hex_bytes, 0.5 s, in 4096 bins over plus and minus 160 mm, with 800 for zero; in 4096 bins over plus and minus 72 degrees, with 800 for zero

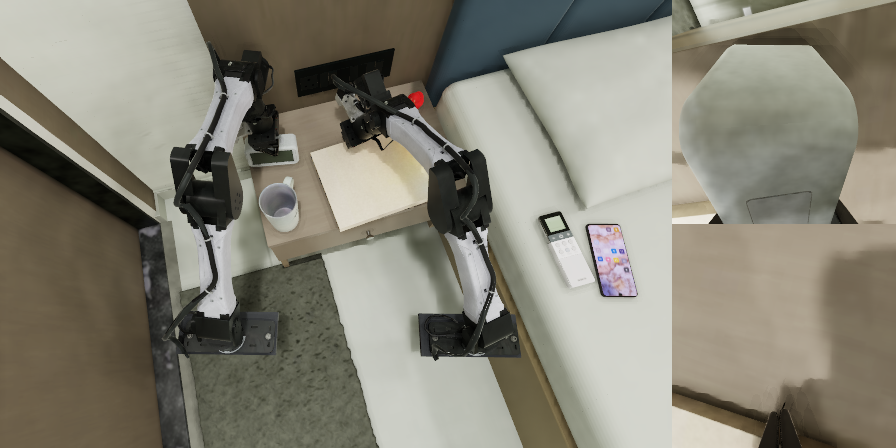R 30 854 542, -43 86 29, 81 23 53, 0. L -156 816 495, 16 99 0, -7 2 100, 47. Camera 881, 0 95 33, 100 0 0

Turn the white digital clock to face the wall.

5F06E274081678B881FFF7DC7A175E897872E0AFA1
